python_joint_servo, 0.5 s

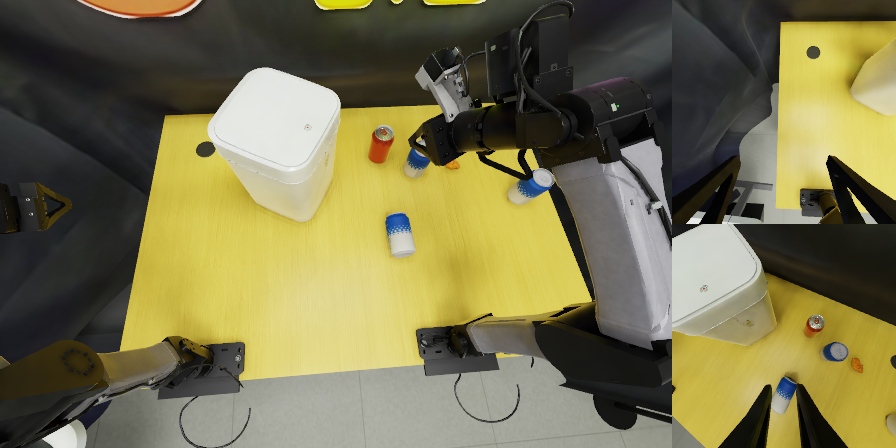R joints 16 91 112 -73 -10 -9, 357 -175 332, 53 35 -77, 49 -87 -6, 27. L joints 40 89 111 -89 18 36, 272 474 311, 48 2 -87, 1 -100 -2, 92. Camera 58 7 717, 35 -5 -94, -7 -100 3
right.servo_j([0.276, 1.580, 1.955, -1.271, -0.179, -0.159])
right.gripper.move(0.027)
left.servo_j([0.694, 1.547, 1.946, -1.546, 0.312, 0.622])
left.gripper.move(0.092)

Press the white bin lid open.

right.servo_j([0.494, 1.834, 2.199, -1.021, -0.241, -0.181])
right.gripper.move(0.000)
